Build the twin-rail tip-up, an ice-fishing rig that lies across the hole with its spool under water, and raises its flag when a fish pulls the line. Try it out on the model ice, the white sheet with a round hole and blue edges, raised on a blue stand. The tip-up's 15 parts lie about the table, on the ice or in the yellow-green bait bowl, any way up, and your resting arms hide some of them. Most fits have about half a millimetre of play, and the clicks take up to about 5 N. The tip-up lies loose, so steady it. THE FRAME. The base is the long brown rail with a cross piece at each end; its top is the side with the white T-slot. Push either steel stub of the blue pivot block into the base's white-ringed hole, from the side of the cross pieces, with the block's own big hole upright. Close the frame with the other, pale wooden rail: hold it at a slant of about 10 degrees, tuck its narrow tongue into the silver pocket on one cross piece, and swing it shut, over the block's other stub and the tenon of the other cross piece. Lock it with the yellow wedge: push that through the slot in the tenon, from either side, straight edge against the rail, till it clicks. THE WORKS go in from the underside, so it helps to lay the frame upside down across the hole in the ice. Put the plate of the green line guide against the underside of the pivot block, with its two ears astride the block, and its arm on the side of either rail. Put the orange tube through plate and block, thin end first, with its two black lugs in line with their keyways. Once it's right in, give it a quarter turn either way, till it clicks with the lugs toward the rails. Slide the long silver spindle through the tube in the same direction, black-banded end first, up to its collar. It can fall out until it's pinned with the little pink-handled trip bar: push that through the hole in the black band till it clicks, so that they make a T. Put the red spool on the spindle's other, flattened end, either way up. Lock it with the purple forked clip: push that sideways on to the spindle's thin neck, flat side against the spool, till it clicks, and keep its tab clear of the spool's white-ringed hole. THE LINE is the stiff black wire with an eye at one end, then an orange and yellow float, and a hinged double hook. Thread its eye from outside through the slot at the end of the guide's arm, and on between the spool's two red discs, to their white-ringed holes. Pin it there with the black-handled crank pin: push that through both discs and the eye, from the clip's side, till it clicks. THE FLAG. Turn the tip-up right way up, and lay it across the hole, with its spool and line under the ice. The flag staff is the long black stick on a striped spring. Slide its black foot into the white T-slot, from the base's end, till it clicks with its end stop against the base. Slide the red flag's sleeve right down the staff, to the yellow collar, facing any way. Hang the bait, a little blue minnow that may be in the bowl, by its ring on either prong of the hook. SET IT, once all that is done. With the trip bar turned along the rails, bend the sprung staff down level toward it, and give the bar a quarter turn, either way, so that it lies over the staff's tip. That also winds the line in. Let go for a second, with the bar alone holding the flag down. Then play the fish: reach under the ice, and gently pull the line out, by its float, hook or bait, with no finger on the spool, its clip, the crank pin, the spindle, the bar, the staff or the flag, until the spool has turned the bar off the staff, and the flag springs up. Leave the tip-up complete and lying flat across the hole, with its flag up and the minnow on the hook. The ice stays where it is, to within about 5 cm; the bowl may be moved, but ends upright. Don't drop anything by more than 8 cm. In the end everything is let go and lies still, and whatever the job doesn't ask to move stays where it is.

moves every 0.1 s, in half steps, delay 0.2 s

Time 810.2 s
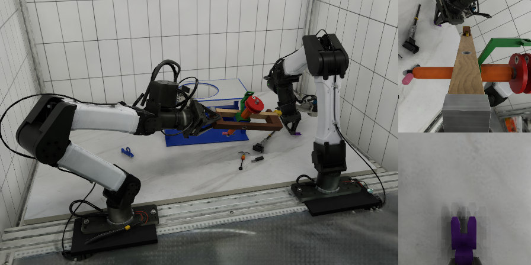C529 R587664551525597502507500400011 L514618486585526546543416467024

R456412506513476507490
R449406509517474508490
R457422507515480507490
R458420503514478509490 L497500503496498499490
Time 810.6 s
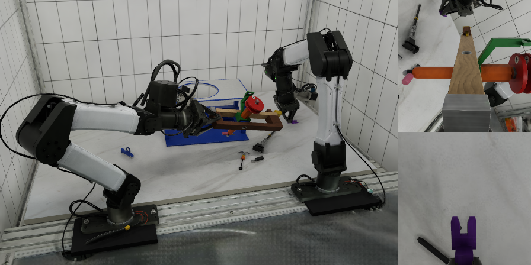C529 R581651554522597512517508402011 L514618486585526546543416467024

R457416501514476509490 L497500505492498498490
R447404500518472512490 L494500507488496497490
R455420500516478512490 L496500507490496498490
R456416494516476512490 L494498509486494497490
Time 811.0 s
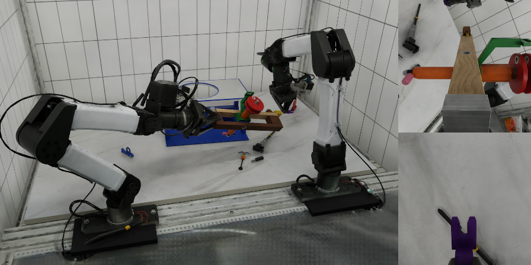C529 R577643555520596518526513404011 L514618487585526546543416467024

R455416490516474512490 L493498511484492496490
R445402488518470512490 L493498513481490494490
R455418490515476514490 L493498511485492495490
R458414486517476514490 L491500512480490496490
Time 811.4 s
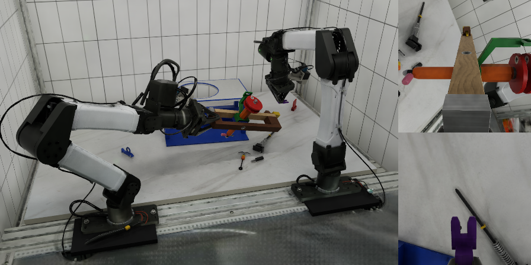C529 R571631555514595528538521410011 L513618487584528546543414473024

R460416479516474512490 L491502514479488495490
R450402475520470513490 L488500516475488494490
R448392468523464515490 L494510525477484495490
R452392458523462515490 L501518533480480496490
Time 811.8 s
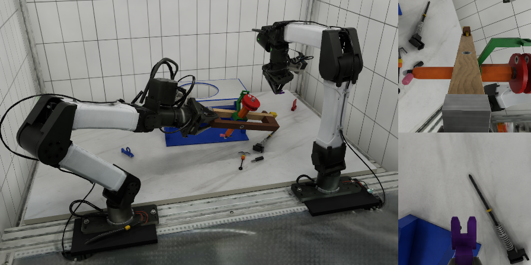C529 R566621553508593535547527416011 L512618488583529547542411480024

R460408458520466513490 L505524534484482498490
R462418449518460510490 L516528540498480500490
R465428439519454508490 L527526543514480501490
R467442427517448506490 L534524540522482501490
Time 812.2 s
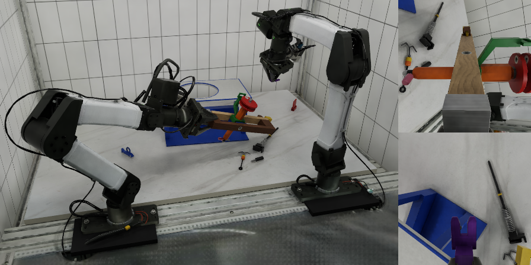C529 R561609548498590544558537428011 L512622492579535551545411491024

R470456422518446504490 L529528537526480502490
R477478421514444501490 L517528533526480502490
R478490425513444499490 L510522529528480502490
R477492429515442499490 L505514526524482501490
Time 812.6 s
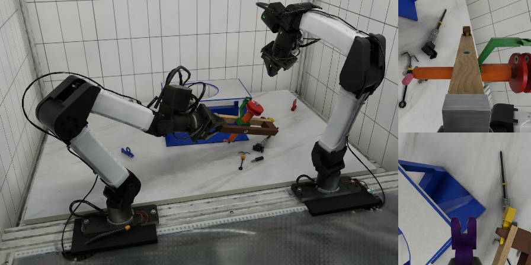C529 R559602536487586549574541447011 L519628495576533556548413486024

R475490431516442502490 L501510521522482501490
R476492433520442502490 L496504518516486500490
R476492435521442505490 L493504515513488499490
R477496439523442505490 L489506512508490500490
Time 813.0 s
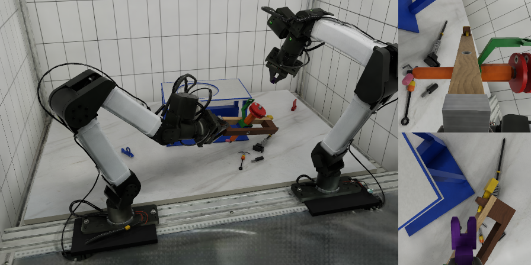C529 R559604526480586548586539466011 L521630497573529562550415481024

R476496441523442505490 L490510508504492501490
R478498444523442505490 L488516506502494502490
R477500446525442506490 L489518504502494502490
R477502446525444506490 L489518504502494502490
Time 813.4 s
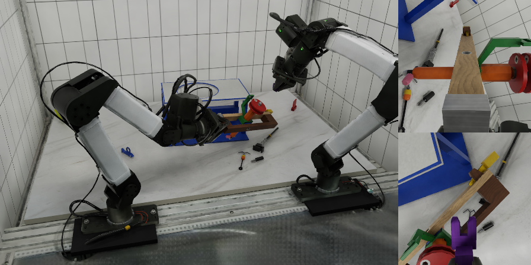C529 R559607514469583547593537496011 L521628498572525564549416478024

R477504448527442506490 L491518502502494502490
R478504450527444508490 L491518504500494502490
R478508452527444508490 L491518504500494502490
R478506454526446510490 L491520504500494502490
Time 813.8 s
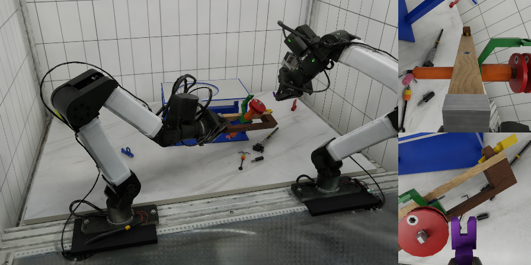C529 R560611505459579545591534523011 L521628498572525565549416478024

R476502462524450510490 L491520504500494502490
R474498470520458511490 L491520504500494502490
R473492475520464513490 L489520504500494502490
R474490478517468514490 L489518502499494504490
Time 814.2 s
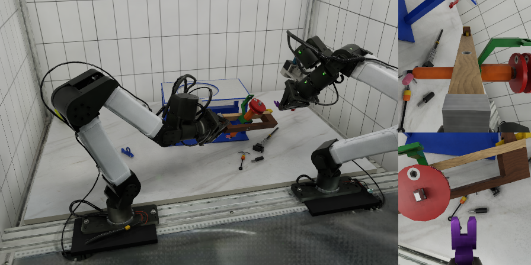C529 R561616499452576543585529544011 L521628498572525565549416478024

R476488480515472514490 L491516502
R477486485513476515490 L493512503
R475486484513476515490 L493512503
R475488484513476515490 L496512501
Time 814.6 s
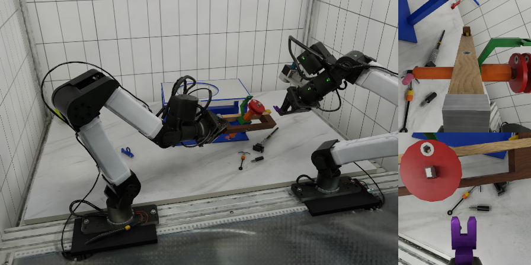C529 R561618496448575541580525555011 L520629499571525565549416478024

R477486483513476515490 L496512501
R476482486511480517490 L496512501
R476478490509486516490 L493512503
R475476494507488516490 L493512503
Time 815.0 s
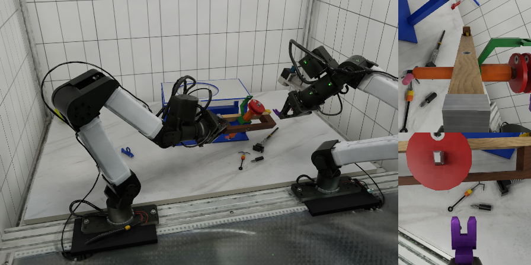C529 R561620494445574540576523561011 L520629499571525565549416478024

R476476497507490516490 L496512501
R478476499505494515490 L496512501
R480476500505494515490 L496512501
R480476500505494515490 L496512501
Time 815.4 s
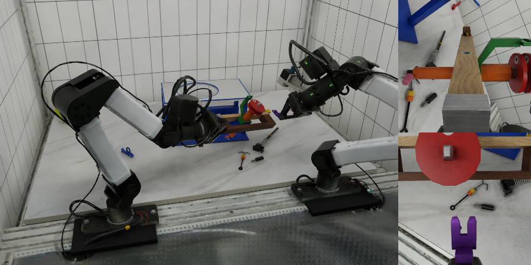C529 R561620493444573539574523563011 L520629499571525566549416478024

R480476500505494515490 L496512501
R478476497505494515490 L496510501
R478476497505494515490 L496508499
R480476500504494517490
R480476500504496517490
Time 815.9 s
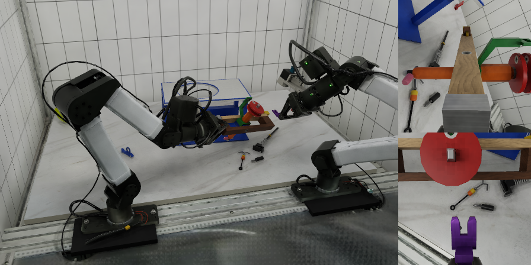C529 R561620493444573538573523564011 L520630499570526566551416479024

R480476500504496517490
R480478500505494515490
R480478500505494515490
R480476500505496515490
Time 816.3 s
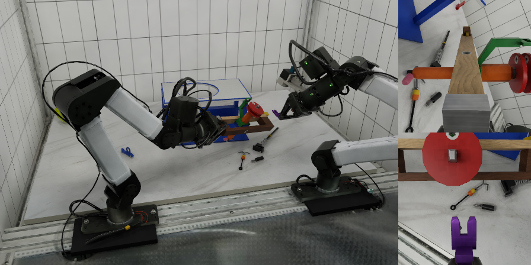C529 R561620493444573538573523564011 L519631499570526566551416480024

R480478500505494515490
R480478500504496517490
R480478500504496517490
R480476500505494515490
R482476500504496517490
R480474500504496517490
R480474500504494517490
R480474500504494517490
R480474498504494517490
R478476497507494516490
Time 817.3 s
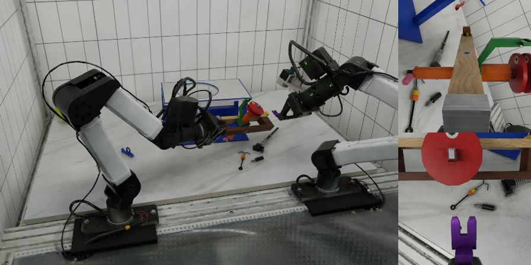C529 R561620494444573539574523563011 L519630499570526566551416479024

R478476497507492516490
R480474498504494517490
R482476500504496517490
R480476500504496517490
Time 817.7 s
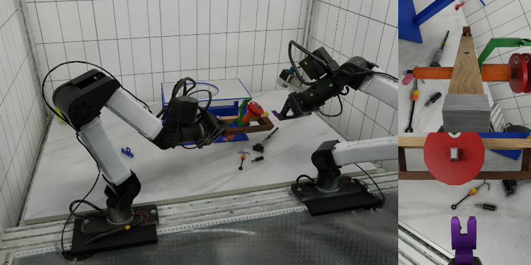C529 R560620493444573538573523564011 L519630499570526566551416479024

R480476500505496515490
R480476500505496515490
R482476500504496517490
R480474500504496517490
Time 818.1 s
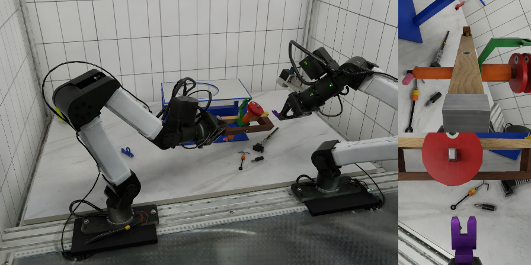C529 R561620493444573538573523564011 L519630499570526566551416479024

R480476500504496517490
R480476500505496515490
R482476500504496517490
R482476500504496517490
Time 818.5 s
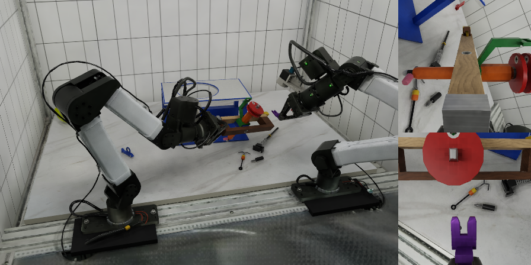C529 R561620493444573538573523564011 L519630499570526566551416479024

R482476500504496517490
R480476500505496515490
R480476500505496515490
R480476500504496517490
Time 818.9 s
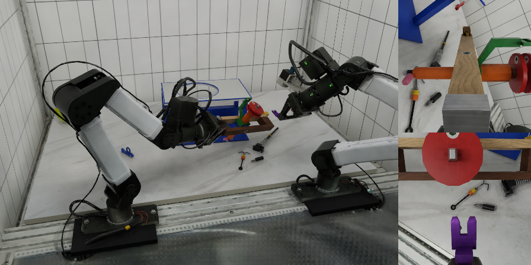C529 R561620493444573538573523564011 L519630499570526566551416479024

R482476500504496517490
R482476500504496517490
R480476500504496517490
R480476500505496515490
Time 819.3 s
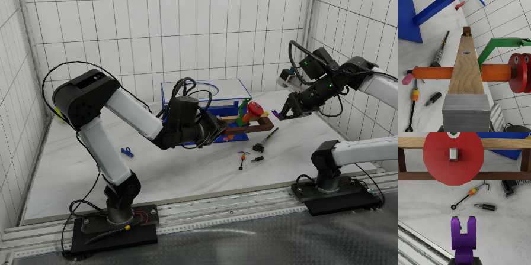C529 R561620493444573538573523564011 L519630499570526566551416479024

R474478505504496517490
R466482513502496517490
R462484516502496517490
R460484516502494517490
R460482514502492517490
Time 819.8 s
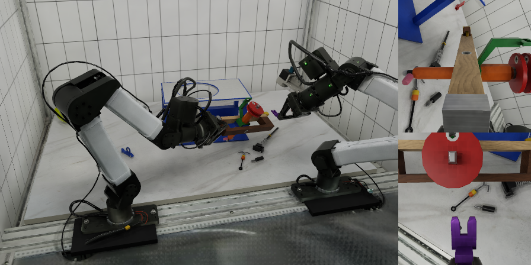C529 R560620495444573539574523563011 L519630499570526566551416479024

R462480512504492519490
R460482512504492517490
R461482510504490517490
R463480508504490517490
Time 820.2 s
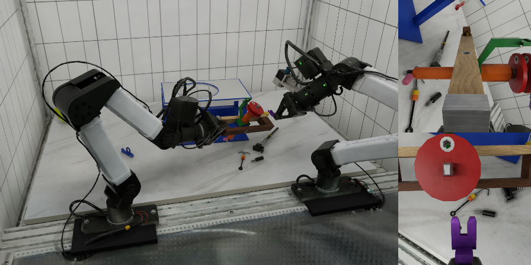C529 R558622497444573538574524563011 L519630499570526566551416479024

R468478505504492517490
R473476502504492517490
R475476501505492515490
R476478499503492515490
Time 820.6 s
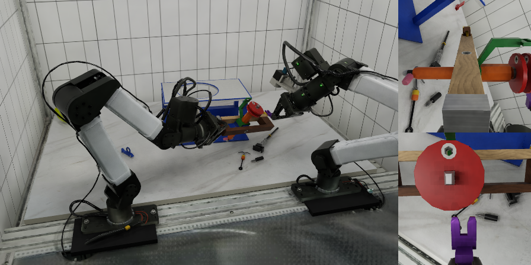C529 R556622498443573538574525563011 L519630499570526566551416479024

R476478499503492515490
R478478499505492515490
R477478501505494515490
R477476501505494515490
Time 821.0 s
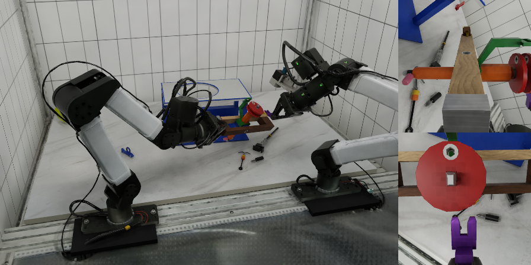C529 R556622498443573537573525563011 L519630499570526566551416479024

R477476501505494515490
R478478499505494515490
R478478499505494515490
R477478501505494515490
R479478501505496515490
R479478501505494515490
R479478501503494515490
R480478500503494515490
R478478499505494515490
R478478499505494513490
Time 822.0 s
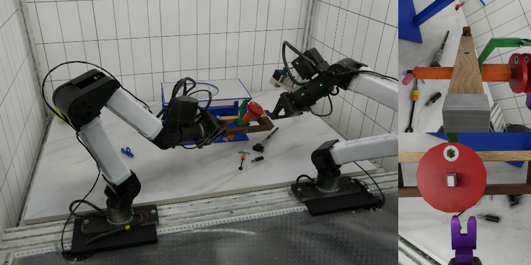C529 R556622498443573537573526563011 L519630499570526566551416479024

R480478500505494513490
R480478500505494515490
R480478500505494515490
R480478500505494513490
R480478500505494513490
R480478500505494513490
R480478500505494515490
R480478500505494515490
R480478500505494513490
R480478500505494513490
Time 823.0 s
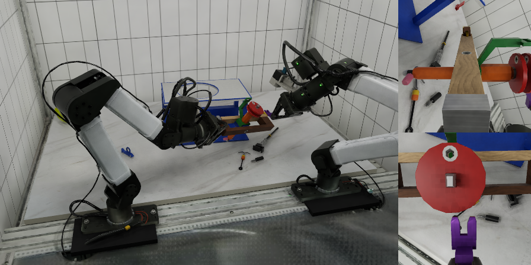C529 R556622498443573537573526563011 L519630499570526566551416479024

R480476500505494515490
R479476501505494515490
R480478500505494515490
R478478499505494515490
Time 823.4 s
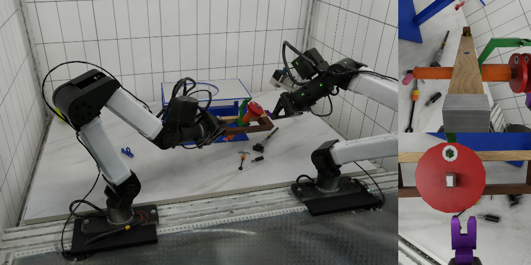C529 R556622498443573537573526563011 L519630499570526566551416479024

R478478499505494513490
R480476500505494515490
R479476501505494515490
R473478502504494517490
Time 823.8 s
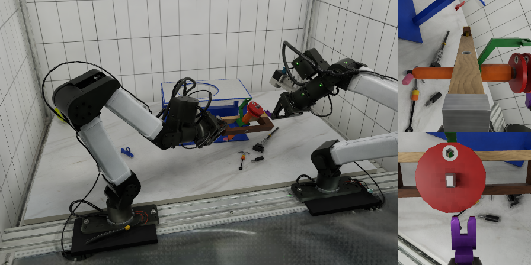C529 R556622498443573537573526563011 L519630499570526566551416479024

R467478501506492520490
R465480500505492522490
R463478502505492524490
R459476501506490526490
R459472499506490526490
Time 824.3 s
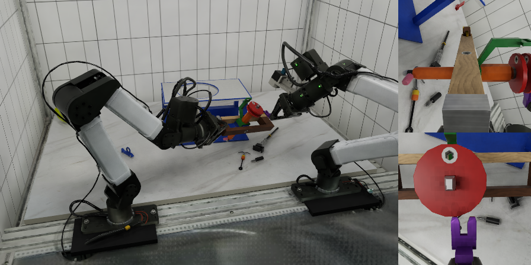C529 R555623499442572538573526563011 L519630499570526566551416479024

R466470498505490526490
R470468497505492524490
R472468496505492522490
R476470497504494519490
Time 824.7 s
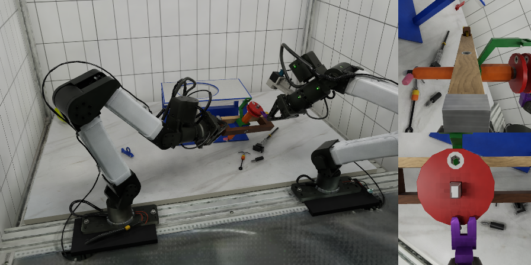C529 R552623499439570537571528565011 L519630499570526566551416479024

R478472497504494519490
R478472497504494519490
R479472495504494517490
R479472495504494517490
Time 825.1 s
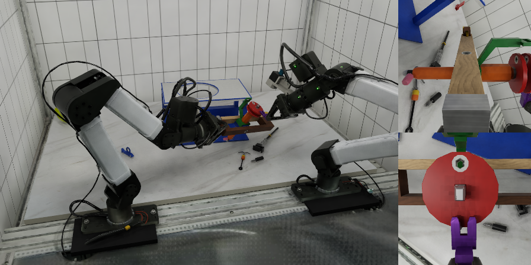C529 R552623499438570537570528565011 L519630499570526566551416479024

R480472498504496517490
R480472498504496517490
R480472498504496517490
R480472498504496517490
R480472498504496517490
R480472498504496517490
R480472498504494517490
R480472498504494517490
R482476498505494515490
R484478498503496513490
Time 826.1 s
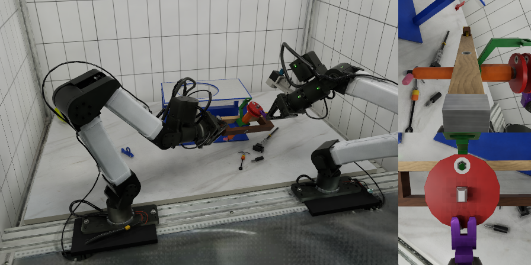C529 R552623499437568537570529565011 L519630499570526566551416479024

R484480498503496513490
R486480499503496513490
R486480499503496513490
R486482497504496511490
R484482496504496511490
R486482499502496511490
R488482499504496511490
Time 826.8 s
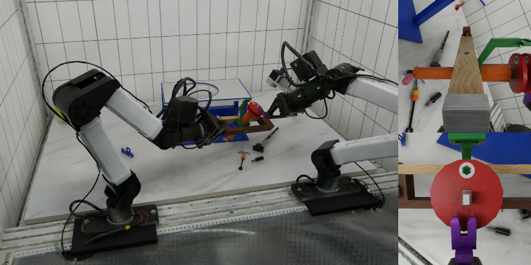C529 R551622499436567537569530566011 L519630499570526566551416479024

R488482499504498511490
R486482499502496511490
R488484499502498511490
R488484499504498511490
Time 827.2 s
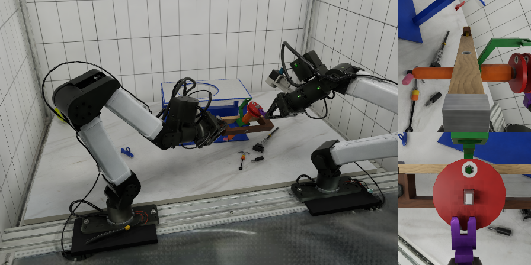C529 R551622499436567536569530566011 L519630499570526566551416479024

R488482499504496511490
R487482501504498511490
R487482501504498511490
R488482499502498511490
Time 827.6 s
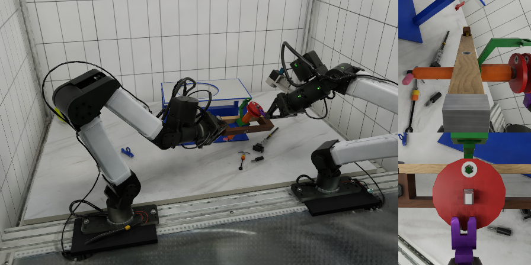C529 R551622499436567537569530566011 L519630499570526566551416479024

R488482499504498511490
R488482499504498511490
R487484505502498509490
R485484513503498507490
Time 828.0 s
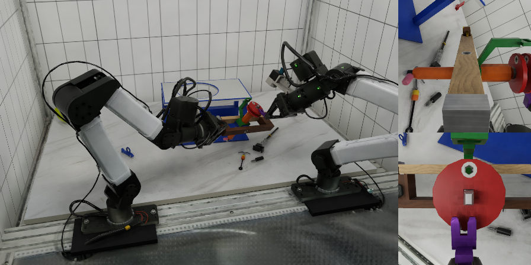C529 R551622499435567537569530566011 L519630499570526566551416479024

R482484516501500504490
R480482516
R481476512505496507490
R486470509506496510490 L502496500
R487468505506496512490 L504496499
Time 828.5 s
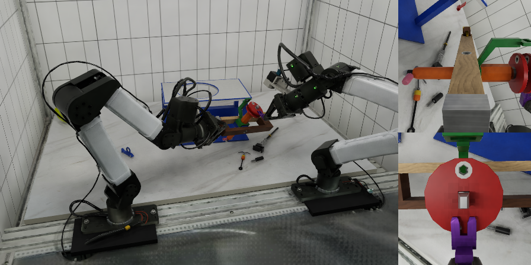C529 R550624500438570536571530564011 L519631499569527567552417480024

R485470503506496512490 L504496499
R485470501506494512490 L504496499
R485470501506494512490 L504494499
R485470503506494512490 L504496499
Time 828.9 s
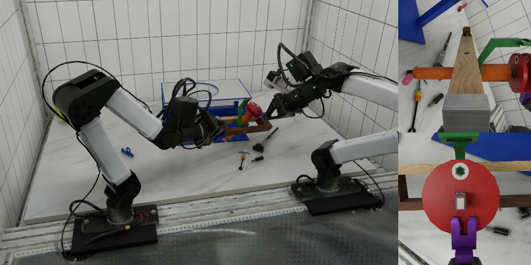C529 R551624501438570536571530564011 L519631499569527567552417480024

R485470501506494512490 L502496498
R485470501506496512490 L504494499
R485470501506494512490 L502496498
R485470503506496512490 L502496498
R485470503506496512490 L502496500
R485470501506494512490 L502496498
R485470503506496512490 L502496498
R485470501506496512490 L504496499
R485470501506496512490 L502496498
R485470503506496512490 L502496500
R487470503506496512490 L504496499
R487470503506496512490 L504496499
R485470503506496512490 L502496498
R485470501506496512490 L502496500
R485470501506496512490 L502496498
R485470503506496512490 L504496499
R487470503506496512490 L504496499
R485470503506496512490 L502496500
R483466502508494512490 L502496498
R481462504508492512490 L502496498
R480460506509492514490 L504496499
R478456507509490514490 L502496498
R480458506509492514490 L502496500
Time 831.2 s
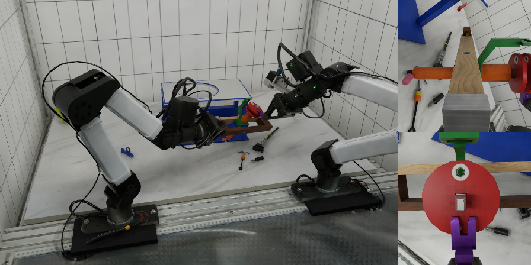C529 R550624501438570536571530564011 L519631499569527567552417480024

R481460504509492514490 L502496500
R481462502509492514490 L502496500
R483464502507492514490 L502496500
R483464502507494514490 L502496500
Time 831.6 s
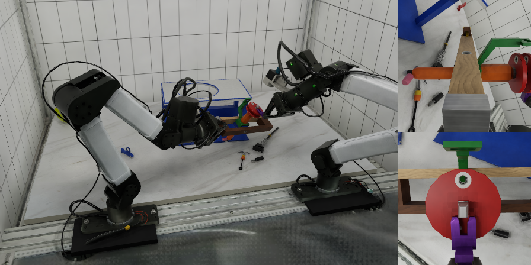C529 R550623501437569535570530565011 L519631499569527567552417480024

R483464502507494514490 L502496500
R483464502508494512490 L502496500
R483464502508494512490 L502496500
R483464502508494512490 L502496500
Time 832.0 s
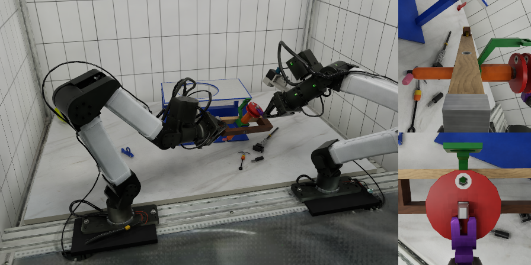C529 R550623501437569535570530565011 L519631499569527567551417480024

R483466502508494512490 L502496500
R485466503508494512490 L502496500
R485470503508494512490 L502496502
R487474501506494512490
R487474501506496510490
R487476501506496510490
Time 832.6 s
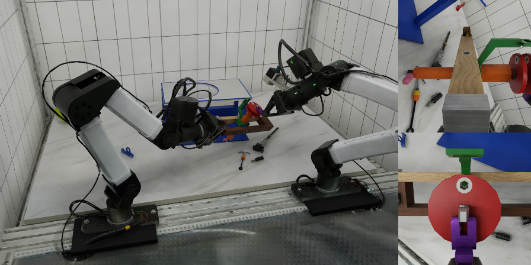C529 R549621501436568535569530566011 L519631499570526567551416480024

R487476501506496510490
R489476504506498510490
R489476504506498510490
R489476504506498510490
R489476504506498510490
R489476504506498510490
R489476502504498509490
R491480502505498507490
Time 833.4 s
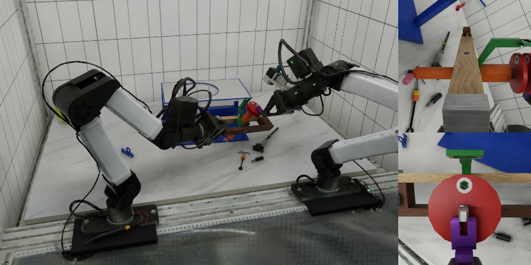C529 R549621502435567536568530566011 L519630499570526567551416479024

R492482500505498507490
R492486500503498507490
R494486501503498507490 L500504498
R494486501503498507490 L500504498
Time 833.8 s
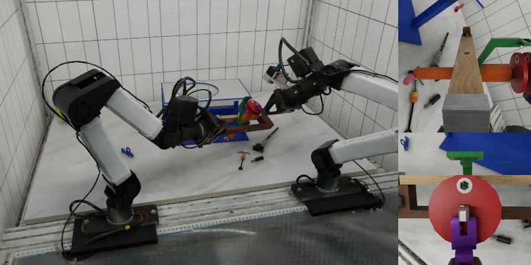C529 R549620502435567536568530567011 L519630499570525567550416479024

R494486501503498507490 L500504498
R494488501503498505490 L500506498
R494488501503498505490 L498506498
R498492500501502494490 L498504500
R502498498500506484490 L498506500
R506502499499508479490 L498506498
R508506502498508483490 L501508496
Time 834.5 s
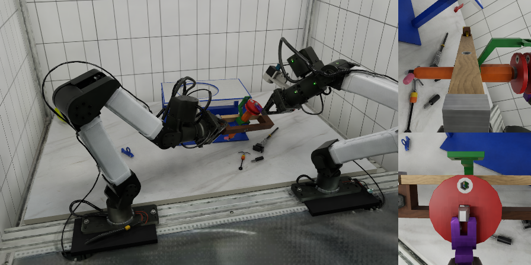C529 R548619501436568536568528567011 L519629499570525567550416479024

R509510504498508489490 L498508498
R510510502497506493490 L498508498
R508510502497506495490 L498508498
R508510502497504495490 L501508496
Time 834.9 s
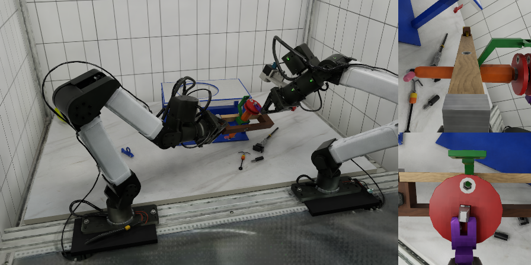C529 R548619501439571537570525567011 L519629499570525567550416479024

R508510502497504495490 L498508498
R508510502499504496490 L498508498
R508510500499504496490 L498508498
R508510500497504495490 L498508498
R508510502497504495490 L498508498
R508510502497504495490 L498508498
R508510500499504496490 L498508498
R508510500499504496490 L500508498
R508510502497504495490 L501508496
R508510502497504495490 L501506496
R508510500497504495490 L498508498
R508510500497504495490 L498508498
R508510500499504496490 L498506498
R508510502497504495490 L498508498
R508510502497504495490 L498508498
R508510500497504495490 L498508498
R508510500499504496490 L498508498
R508510502499504496490 L498508498
R508510502497504495490 L500508498
R508510500497504495490 L500506498
R508510500499504496490 L498506498
R508510500497504495490 L498506498
R508510502499504496490 L498506498
R508510502499504496490 L500506498
R508510502499504496490 L500506498
